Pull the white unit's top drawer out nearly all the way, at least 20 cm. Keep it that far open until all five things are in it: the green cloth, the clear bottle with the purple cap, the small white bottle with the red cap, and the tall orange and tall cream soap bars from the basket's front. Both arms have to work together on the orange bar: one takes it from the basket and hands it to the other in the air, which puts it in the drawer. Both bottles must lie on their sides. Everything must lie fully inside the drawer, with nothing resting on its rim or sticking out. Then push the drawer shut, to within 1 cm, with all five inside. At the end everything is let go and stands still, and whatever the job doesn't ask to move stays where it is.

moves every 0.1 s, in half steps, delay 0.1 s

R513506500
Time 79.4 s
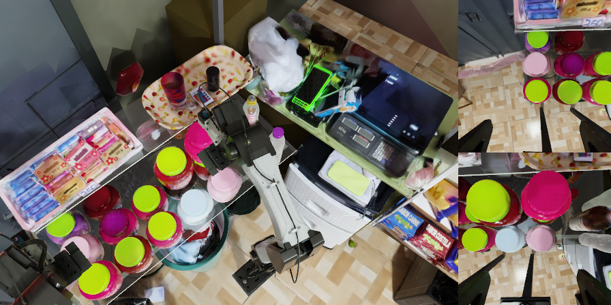C563 R496709355471589534576500565092 L406708280468587537577501564092

R528512499
R553522498500500500494
R567520497505496503494
R551512498507492504500
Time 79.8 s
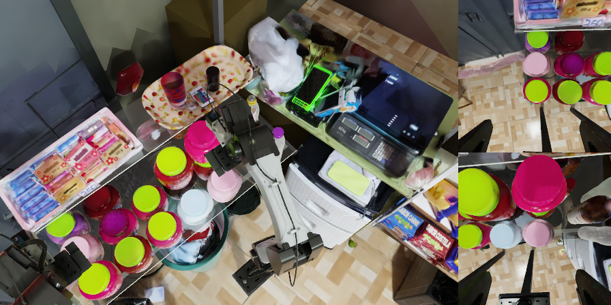C563 R505714355474591532579501561087 L406708280468587537577501564092

R549512497507488504494
R555518499507488504495
R557520499507490504500
R557520499508488502495
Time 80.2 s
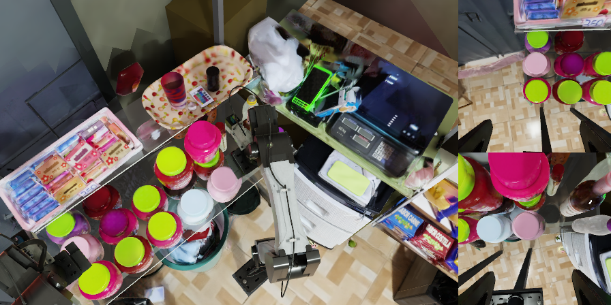C563 R516719354474591532580501560082 L406708280468587537577501564092

R559520500510486503495
R555520502510486503500
R555520502510484503494
R558522501510484503494
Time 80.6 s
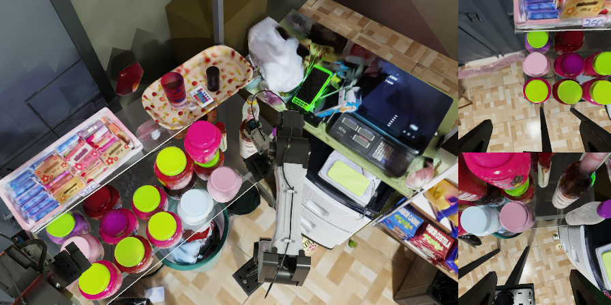C563 R528724354474591532580502560075 L406708280468587537577501564092

R560522502508486502500
R561530505509484500494
R562536506507484499494
R566540508505484498500
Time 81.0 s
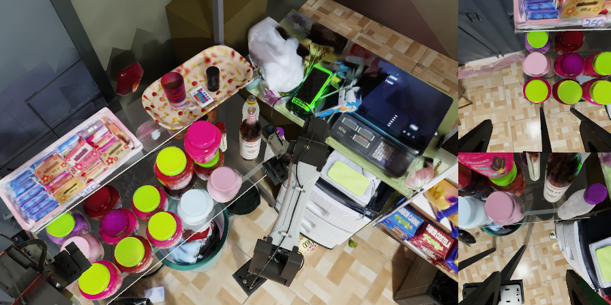C563 R540729353474591533580501560067 L406708280468587537577501564092

R544526507505486498500
R544530507505486498495
R550536508506488497495
R564548507505490496500
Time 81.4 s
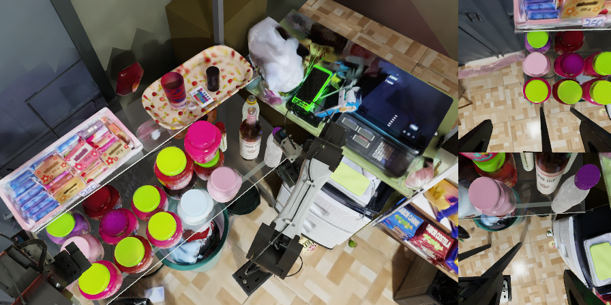C563 R549734354475591533578499562063 L406708280468587537577501564092

R545538505504490497500
R543538505503488495500
R548544507502490492500
R561558505500490491500
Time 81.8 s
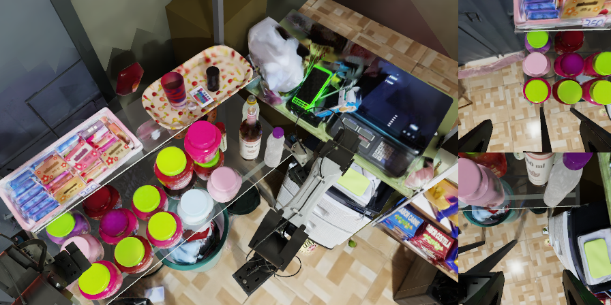C563 R557741355476591533577497564063 L406708280468587537577501564092

R545546501499492493500
R543550500498492490493
R548554503498492487493
R556570500494492486500
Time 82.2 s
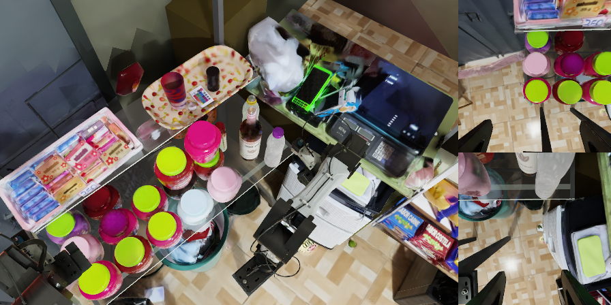C563 R565749356480593532575493566056 L406708280468587537577501564092

R541554495494494490500
R537556495493494487500
R543560500495492484500
R548576498493492483500
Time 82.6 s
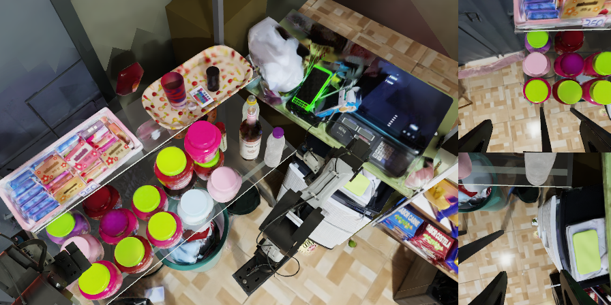C563 R572758357487594530573489568056 L406708280468587537577501564092

R535560494492494489500
R531560492491494486500
R537566499493494483500
R540582496490494481500
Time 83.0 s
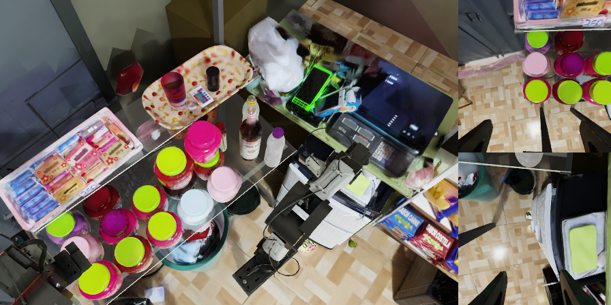C563 R578768358494596528570484570056 L406708280468587537577501564092

R527564492489494487500
R528562490490494485500
R535566498492494480500
R536578496490494481500
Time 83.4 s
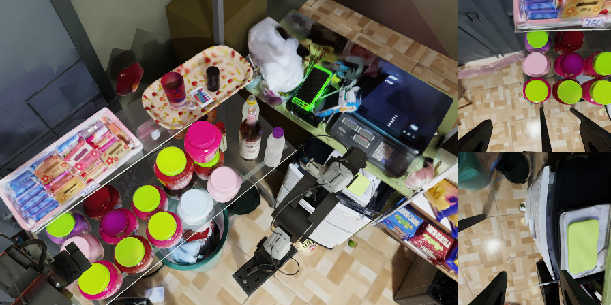C563 R584779358503596526567479571056 L406708280468587537577501564092

R522566489489494487500
R521554491488494489495
R521544495490494488495
R522544498493494487500
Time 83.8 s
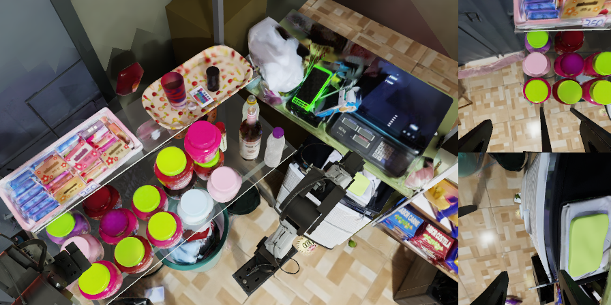C563 R588788358509597522565478573052 L406708280468587537577501564092

R516540495494494490500
R512534495493494492500
R509528496494496494500
R509526496494496494500
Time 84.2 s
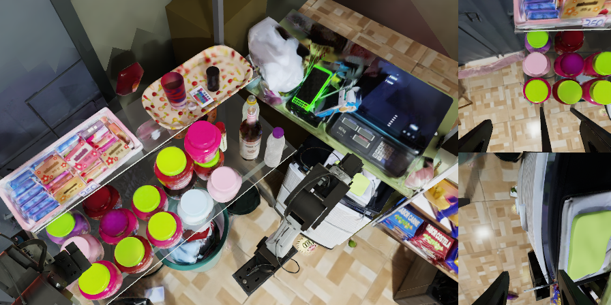C563 R591793358513597520563476574052 L406708280468587537577501564092

R508524497496496495500
R506526497496496495500
R506526497496496495500
R505520496496496495500
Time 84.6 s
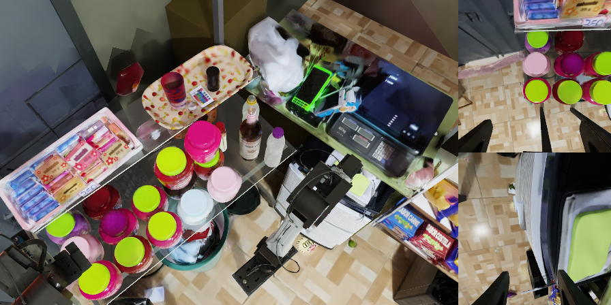C563 R592796358516597520562475575052 L406708280468587537577501564092

R501514494496496498500
R500510496
R501508498
R500508500
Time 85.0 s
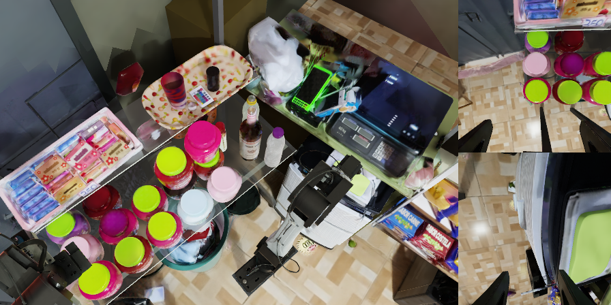C563 R592797358516597519561475575052 L406708280468587537577501564092

R501508498
R501506498
R499504497
hold
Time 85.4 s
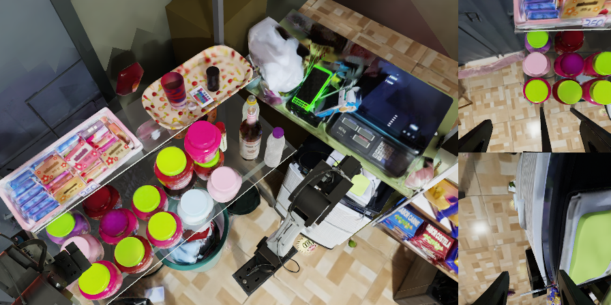C563 R592797358516597519560475576052 L406708280468587537577501564092

hold
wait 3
R499514502
R501526503
R497554501497498501500
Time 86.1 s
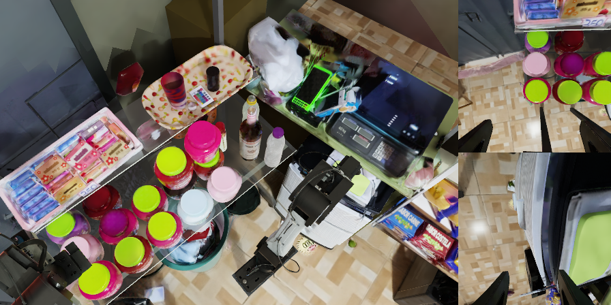C563 R593799358517597519560474576052 L406708280468587537577501564092

R495570502
R494572503496496503500
R494566503496496503500
R499546511
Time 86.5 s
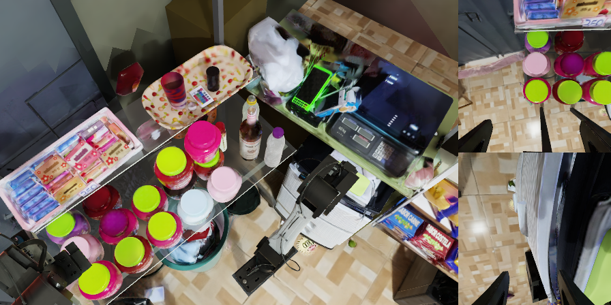C563 R593811358516597518559476577052 L406708280468587537577501564092

R502532513
R508520520
R516514526
R523508537505498496500
